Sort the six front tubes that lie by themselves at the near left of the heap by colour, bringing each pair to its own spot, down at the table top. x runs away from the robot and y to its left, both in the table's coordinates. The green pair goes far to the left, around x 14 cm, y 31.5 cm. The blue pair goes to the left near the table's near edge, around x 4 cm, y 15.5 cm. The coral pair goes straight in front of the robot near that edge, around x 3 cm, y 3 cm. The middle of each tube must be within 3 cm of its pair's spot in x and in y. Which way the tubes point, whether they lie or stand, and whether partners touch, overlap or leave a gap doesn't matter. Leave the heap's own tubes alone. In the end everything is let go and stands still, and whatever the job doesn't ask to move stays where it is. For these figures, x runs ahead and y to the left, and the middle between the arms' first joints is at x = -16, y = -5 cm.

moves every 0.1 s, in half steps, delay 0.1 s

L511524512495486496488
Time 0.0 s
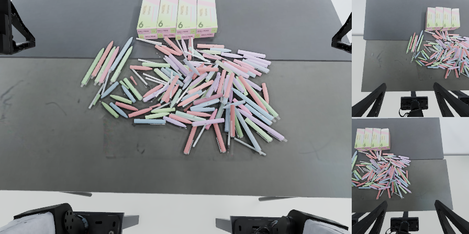C566 R571561309500586551600502497095 L433561310503587549600497499092

L523548525490470492488
L531570537486458488482
L528574544488450486488
L514552537493456490493
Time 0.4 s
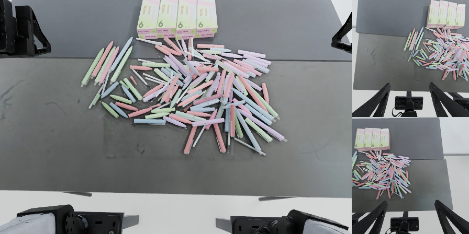C566 R571561309500586551600502497095 L438571313502591541599494510072

L512548538496454491487
L515552538496450491488
L514546530494458492493
L516558530491456491488
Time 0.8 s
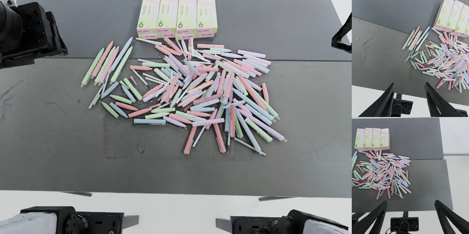C566 R571561309500586551600502497095 L442579317498593536595491529060

L516560533493454490488
L514550527494462492493
L515558528491458491487
L516562530491454491488
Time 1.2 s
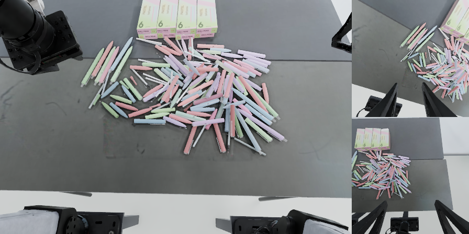C566 R571561309500586551600502497095 L444588321496595531588488545043

L515554521493462493493
L515564521490460492488
L515568521490456492488
L513556518491462494493
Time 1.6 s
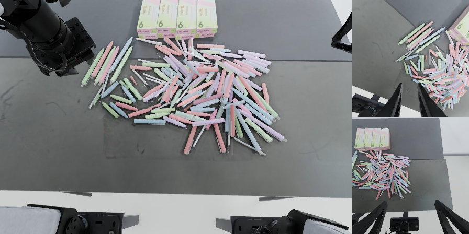C566 R571561309500586551600502497095 L447597325496597526578487561025

L514566517488460494500
L514570517489456491500
L511558512490464492500
L511570509487460492500
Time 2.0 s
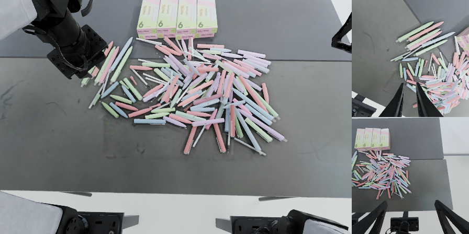C566 R571561309500586551600502497095 L449609328495598519564489576025

L515570507488460489500
L513562505489464491500
L514562500489466491500
L512552499489470491500
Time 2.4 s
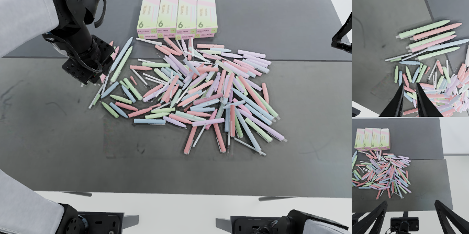C566 R571561309500586551600502497095 L450617330496599514552490585025

L510548498489472491500
L508544494490476492500
L506538491488478494500
L504532488489482495500
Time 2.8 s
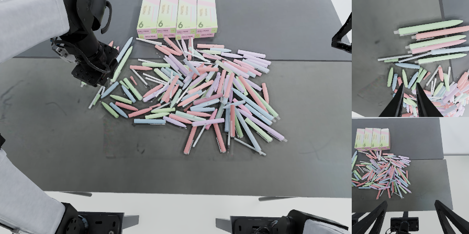C566 R571561309500586551600502497095 L451623331498599512543490590025

L504530488490486497500
L504530488490488497500
L501530487490488497500
L501532487490488497500
